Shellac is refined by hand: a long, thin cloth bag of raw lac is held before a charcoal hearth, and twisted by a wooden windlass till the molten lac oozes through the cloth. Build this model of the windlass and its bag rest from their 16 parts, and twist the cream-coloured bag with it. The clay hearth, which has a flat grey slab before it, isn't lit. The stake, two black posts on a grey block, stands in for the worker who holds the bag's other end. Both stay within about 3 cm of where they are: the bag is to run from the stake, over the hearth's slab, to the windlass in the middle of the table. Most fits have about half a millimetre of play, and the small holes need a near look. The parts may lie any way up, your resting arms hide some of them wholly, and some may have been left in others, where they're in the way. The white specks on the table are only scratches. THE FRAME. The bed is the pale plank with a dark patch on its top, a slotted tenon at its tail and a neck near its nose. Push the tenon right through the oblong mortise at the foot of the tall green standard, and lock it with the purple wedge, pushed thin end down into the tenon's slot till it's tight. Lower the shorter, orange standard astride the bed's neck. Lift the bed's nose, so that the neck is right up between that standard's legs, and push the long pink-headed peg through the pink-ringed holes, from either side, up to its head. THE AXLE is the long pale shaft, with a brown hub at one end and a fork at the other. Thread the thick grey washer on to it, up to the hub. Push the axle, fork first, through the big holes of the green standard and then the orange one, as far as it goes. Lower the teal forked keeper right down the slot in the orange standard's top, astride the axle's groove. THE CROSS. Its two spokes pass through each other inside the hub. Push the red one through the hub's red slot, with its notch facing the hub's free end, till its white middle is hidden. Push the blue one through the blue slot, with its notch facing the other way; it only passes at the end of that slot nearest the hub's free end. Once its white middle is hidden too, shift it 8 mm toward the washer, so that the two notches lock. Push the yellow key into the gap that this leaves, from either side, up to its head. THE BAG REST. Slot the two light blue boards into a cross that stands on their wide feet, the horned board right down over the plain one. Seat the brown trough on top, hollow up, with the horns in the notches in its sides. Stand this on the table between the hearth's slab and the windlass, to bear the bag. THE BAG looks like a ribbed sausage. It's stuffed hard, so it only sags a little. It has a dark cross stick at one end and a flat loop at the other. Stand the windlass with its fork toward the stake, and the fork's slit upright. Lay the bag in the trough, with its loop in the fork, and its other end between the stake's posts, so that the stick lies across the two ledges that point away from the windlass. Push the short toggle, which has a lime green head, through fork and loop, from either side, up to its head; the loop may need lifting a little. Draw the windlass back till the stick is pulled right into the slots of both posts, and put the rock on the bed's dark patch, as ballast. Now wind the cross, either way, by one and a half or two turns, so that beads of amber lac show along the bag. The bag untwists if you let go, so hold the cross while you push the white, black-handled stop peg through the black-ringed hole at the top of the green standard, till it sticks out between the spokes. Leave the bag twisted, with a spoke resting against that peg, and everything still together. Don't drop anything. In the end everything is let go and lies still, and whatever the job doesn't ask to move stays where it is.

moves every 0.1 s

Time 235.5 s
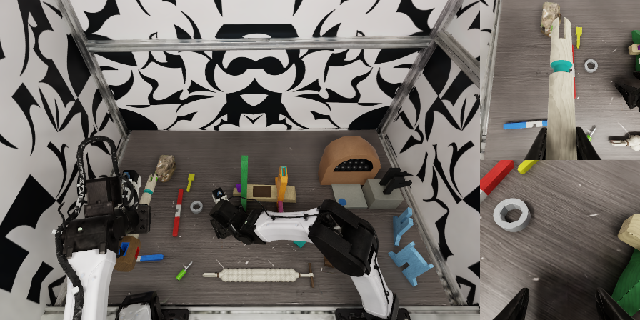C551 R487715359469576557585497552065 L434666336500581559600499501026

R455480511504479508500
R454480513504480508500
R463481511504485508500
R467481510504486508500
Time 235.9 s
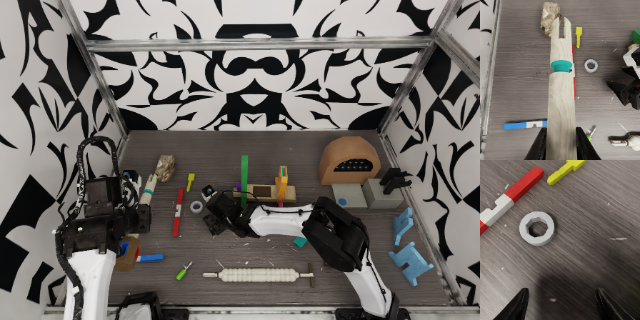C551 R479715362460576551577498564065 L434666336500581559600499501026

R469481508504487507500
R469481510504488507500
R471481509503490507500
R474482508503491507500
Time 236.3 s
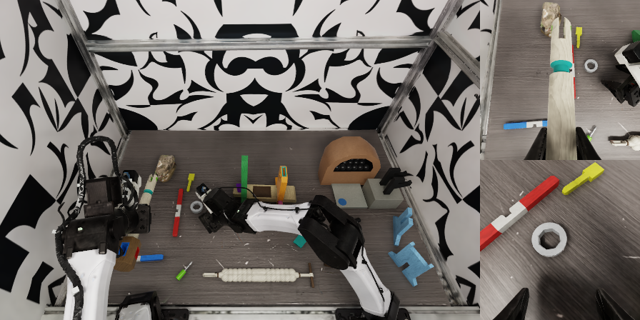C551 R474714364455576547571498571065 L434666336500581559600499501026

R476483507503491507500
R476483507503491507500
R476483508503491507500
R478482507504493507500
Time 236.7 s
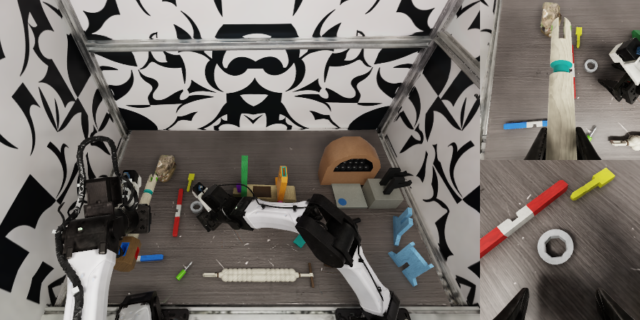C551 R472714365452576544566499575065 L434666336500581559600499501026

R481482506504495507500
R483482505504496507500
R484482505503497507500
R484482505503497507500
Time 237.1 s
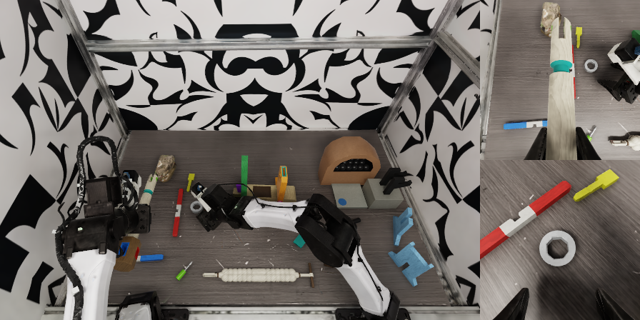C551 R471714365451576543565499576065 L434666336500581559600499501026

R484482506504498507500
R486484505503498507500
R490489504503499505500
R493493502502499504500
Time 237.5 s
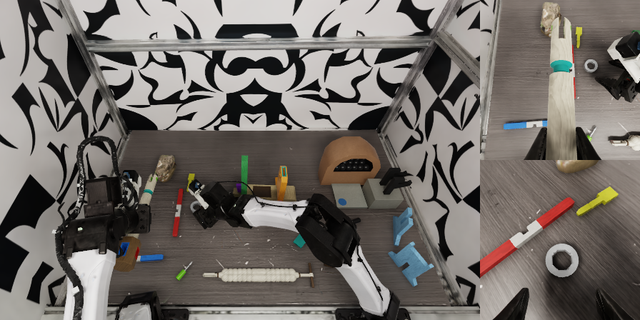C551 R468711366447573543564500577065 L434666336500581559600499501026

R496496501
R498498501
hold
hold
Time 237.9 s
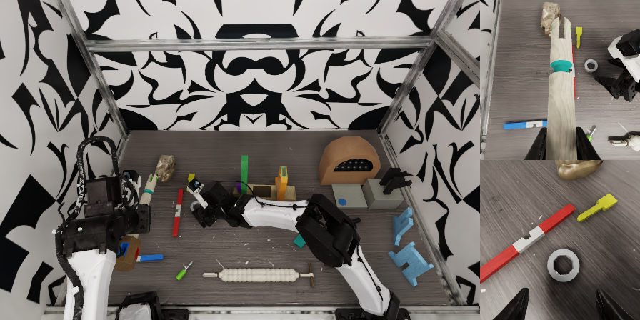C551 R467710366445571544563501577065 L434666336500581559600499501026

hold
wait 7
R498505502
R495509505500499499500
R491513509500498500500
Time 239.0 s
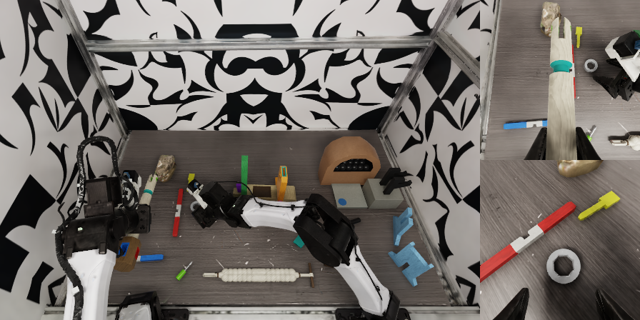C551 R466712367446572543563501577065 L434666336500581558600499501026

R489513511501497500500
R489509511501497501500
R489505510501497501500
R490501508502497502500
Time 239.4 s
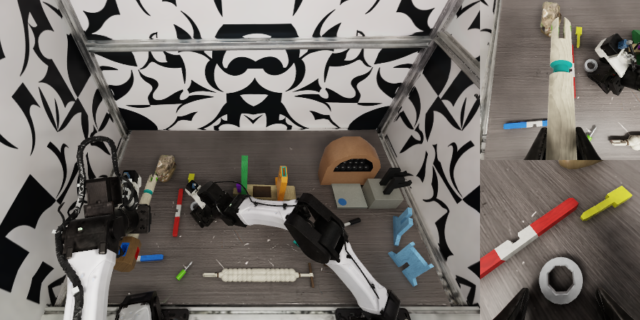C551 R464718370446573542562500579065 L434666336500581558600499501026

R491499506502498502500
R492501505
R492501505
R491501505
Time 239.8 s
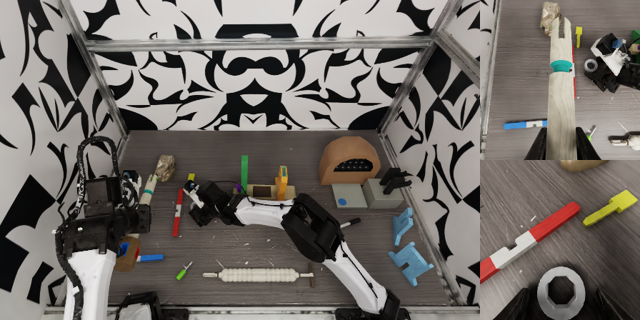C551 R462719372445572542561500579065 L434666336500581558600499501026

R493501504
R495501503
R498501501
hold
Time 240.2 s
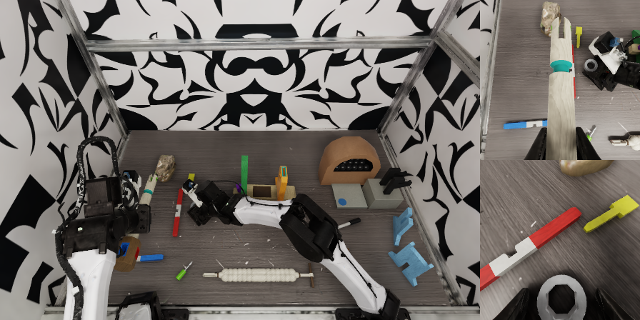C551 R460719372444571543561500580065 L434666336500581558600499501026

hold
R499501500499499500464
R499501500499499500464
R500501500499500500481
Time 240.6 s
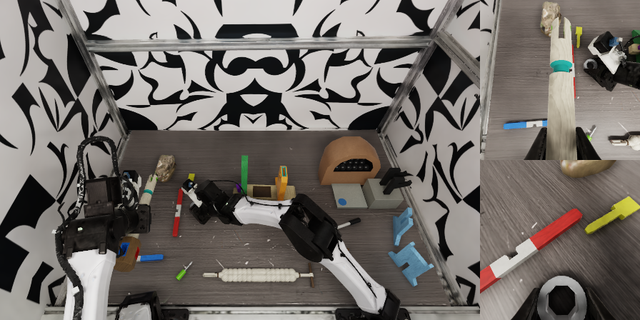C551 R460719373443571542560500580043 L434666336500581558600499501026

R501501500500500499488
R501501500500500499488
R501501500500500499488
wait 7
R501492500
R501483499
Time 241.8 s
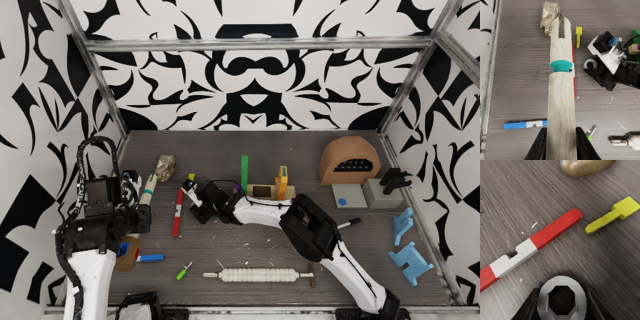C551 R460719372444571542560500580043 L434666336500581558600499501026

R507475489498501500490
R513467480497502501490
R515463476497502501490
R519464471497503503490 L503501501500502499490
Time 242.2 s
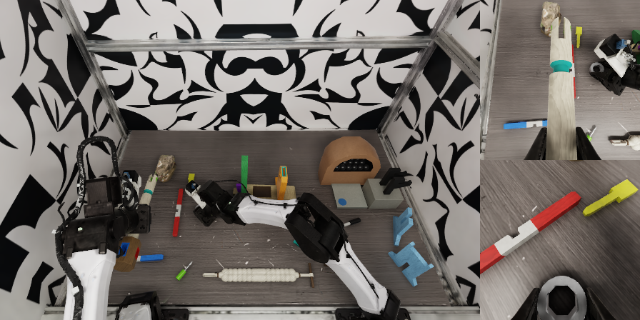C551 R465717368448576539561501579043 L434666336500581558600499501026

R519467468497504505490 L505503503500504499490
R523473463497505506490 L507504504501506499490
R514473474499505507490 L507504504501507499490
R512471476499506508490 L511506508501511497490
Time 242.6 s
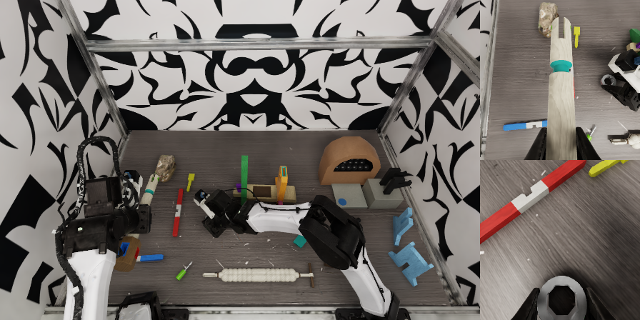C551 R474717357451580535563504578043 L434666336502581559600499498026

R513469476499506509490 L514509510502514497490
R520471470498507508490 L518511513502517496490
R513471477500506508490 L516511511502515497490
R512471477500506510490 L517511512502516496490
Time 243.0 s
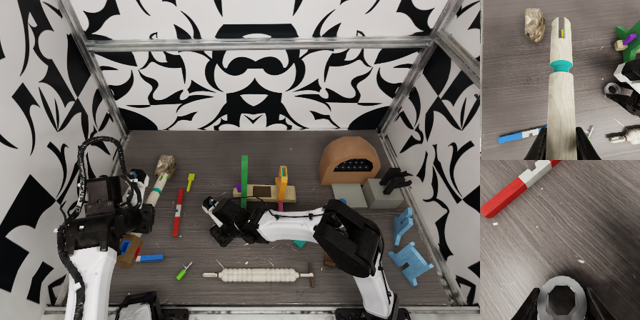C551 R481715348452581534566508575043 L438667338510580560599498486026

R515472476499507510490 L517511512503517496490
R523474470497507510490 L519512513503519495490
R514472478498506510490 L517511510503516496490
R512463483498508515490 L519511511503518496490
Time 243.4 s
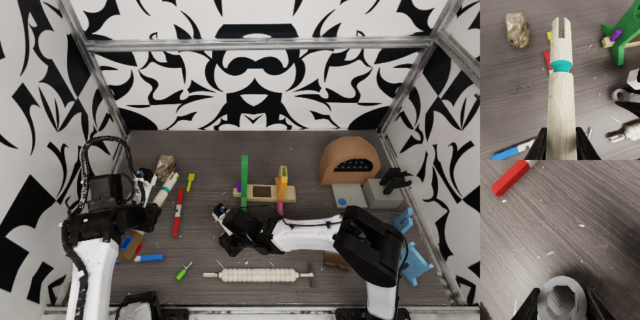C551 R489713340452581533569513571043 L441669341520579558596495473026

R513456486497509519490 L521512512503520495490
R516457486496509519490 L521511512503520495490
R509448497497508523490 L524513513504522494490
R502444508497508526490 L526513512504524494490
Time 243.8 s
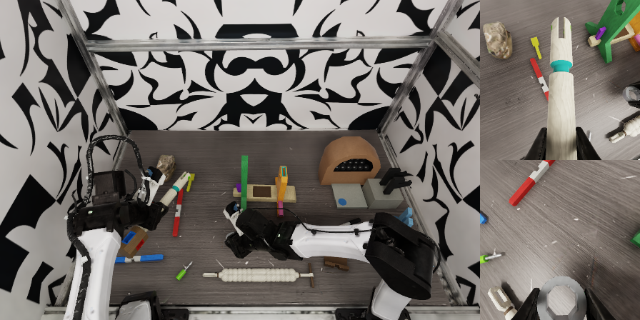C551 R495704337444575534572525564043 L445672344532577555590493457026

R501452511498507523490 L525511510504522494490
R499451515498506524490 L525511510504522494490
R495449515499505525490 L526510510505523493490
R494451514499504524490 L525511508504522493490
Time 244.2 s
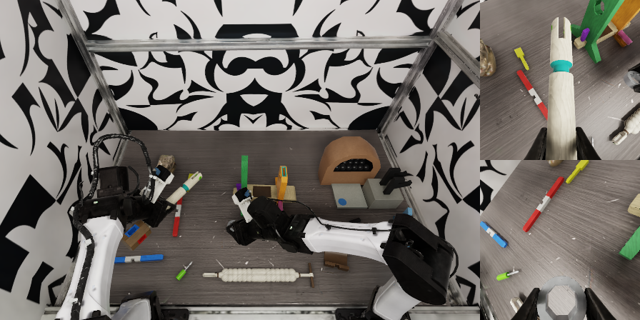C551 R495695343435566537572539558043 L449675348543575551581492443026

R494446517500504525490 L527512508504523493490
R493442517501503527490 L528510507504524493490
R493443516501503525490 L527509507504523493490
R492438517502503527490 L527508507505523493490
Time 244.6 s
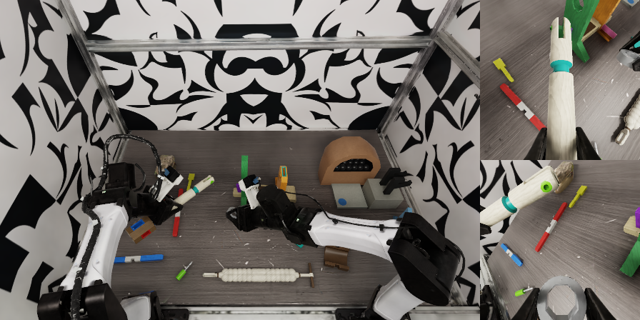C551 R495687349427555539567552552043 L454679350554573542569490429026

R491434518502503528490 L528504509506524492490
R491433517503503527490 L526500509506522492490
R492428520504503529490 L527500509506523492490
R492425520504504531490 L528502508506524491490
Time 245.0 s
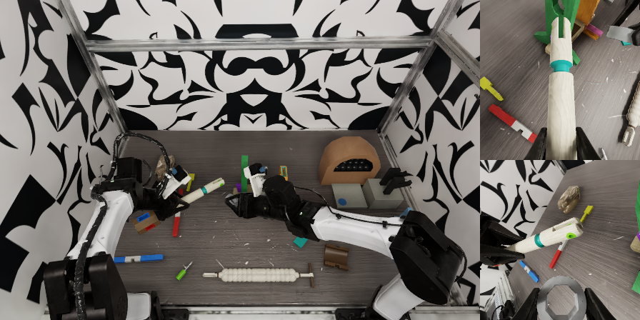C551 R494677355420542543560565547043 L459682354563570533555490417026

R494432517504503528490 L526501505505522491490
R498435517502505529490 L528504505504524491490
R502439518500506530490 L530504504504526490490
R511450517497509530490 L533506505503529489490
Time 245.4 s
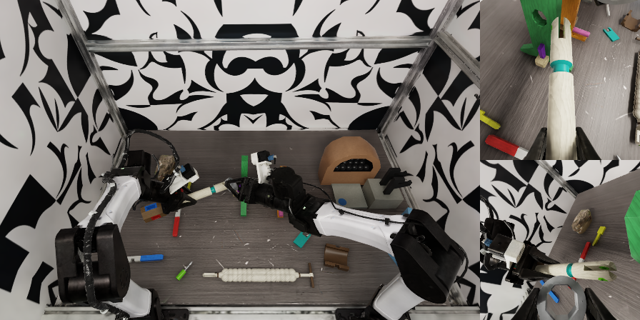C551 R494666362416525549548577542043 L464684359571567522535494407026

R517460516495511530490 L534508503502530489490
R526481509492512527490 L533507501502529488490
R533498503489513524490 L533505498501529488490
R528496500492510519490 L526502493500522489490
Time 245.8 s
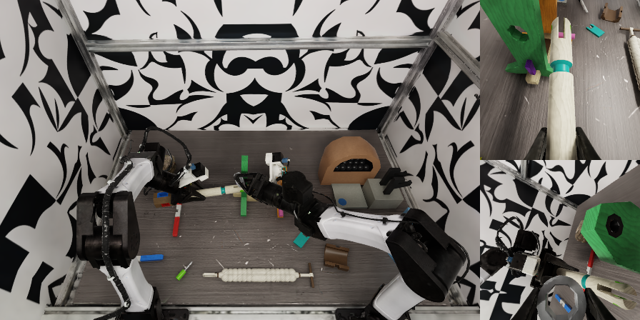C551 R500669365419518556537589526043 L471688365577564506509498400026

R528493498494510518490 L519498488498514490490
R529489497495511518490 L513496483496507491490
R533495495494511517490 L511495485494504492490
R534498495494512516490 L510495487494503493490
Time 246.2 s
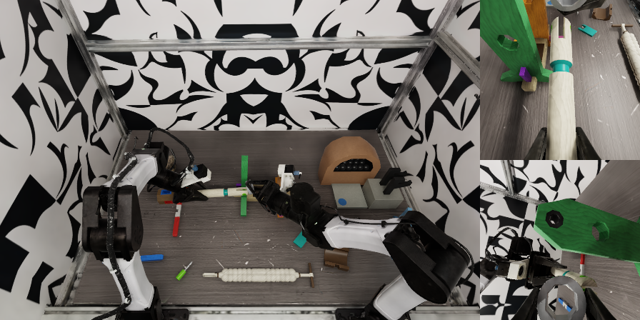C551 R509677364424519562532594511043 L473689364578562501501501400026

R531495496495511516490 L510496487493502493490
R526492496497510515490 L509496489494502494490
R522488497499508514490 L507498493495501495490
R519485498500507513490 L504500495496500497490
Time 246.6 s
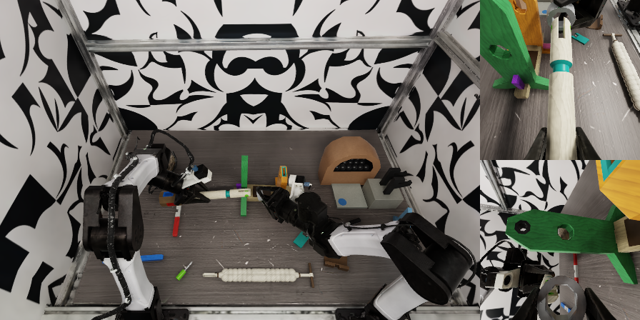C551 R516684363429521567527596498043 L475687361581558497499496400026

R513480498503505511490 L502501498
R505479498504504510490
R499479497505502509490
R496482496504502508490 L500502500
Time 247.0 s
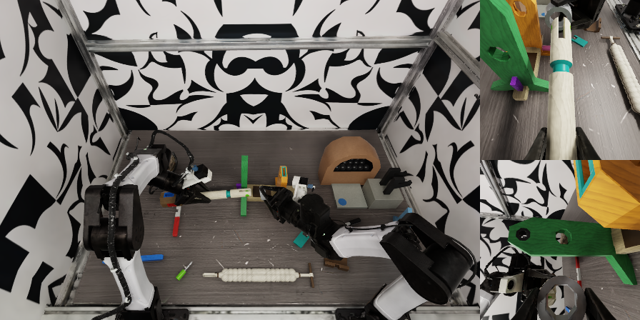C551 R517683363431519570523597496043 L475687361582557497499496400026

R494486496503502507490 L499502500
R493489495502501506490 L499502500
R493490497503502506490 L499502500
R494487498503502506490 L499502500
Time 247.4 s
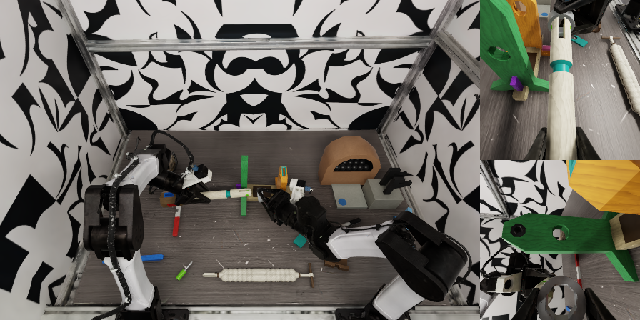C551 R515685362431520570522597494043 L475687361582557497499495400026

R495484499504502506490
R497481500505501506490
R498479500505501506490
R498479500505501506490
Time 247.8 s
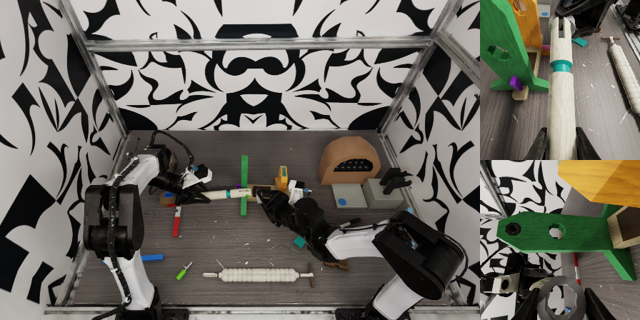C551 R515686362431520570523597494043 L475687361582557497499495400026

R498479500505501506490
R498479500505501506490
R498481500505500506490
R499484500504500505490
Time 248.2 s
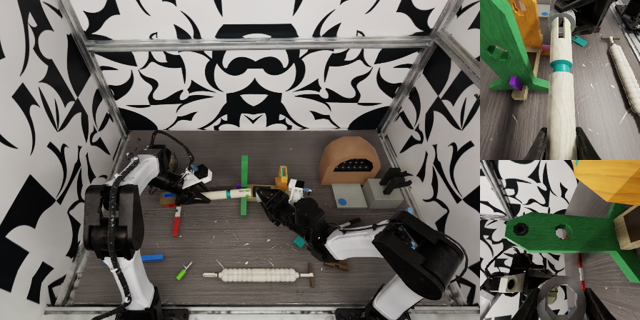C551 R514684362431517571519598496043 L475687361582557496499495400026

R500487500503500504490
R500492499
R500495499
R500498499
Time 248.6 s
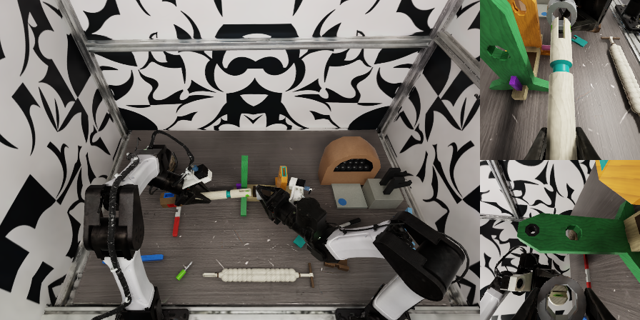C551 R514681362431513571516599498043 L475687361582557496499495400026

hold
R501502499
R501502499
R501502499
R500503499
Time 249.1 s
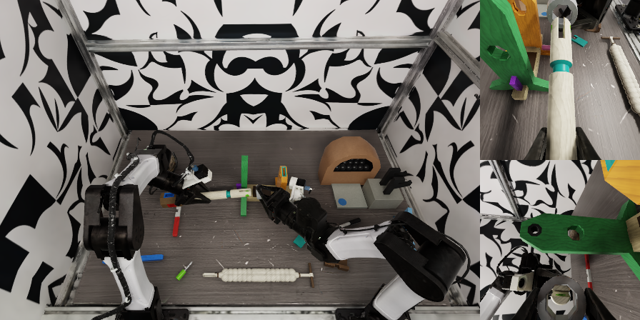C551 R514680362431512571516599499043 L475687361582557497499495400026

R500503499
R500503500
R500503500
R501503500
R496503501
R491503502499498499490
R491503502
R492504503
R494508502
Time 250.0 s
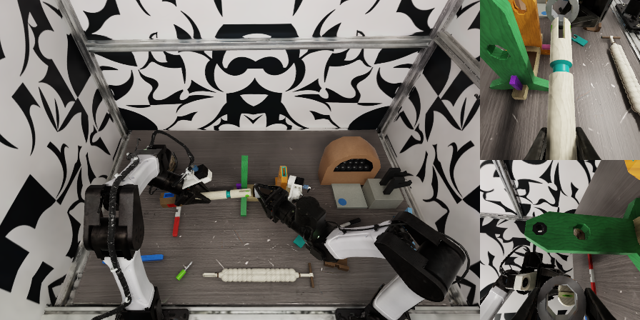C551 R513679362430511571515599500043 L475688361582557497499495400026

R495510501
R494509502
R494507502
R494507502
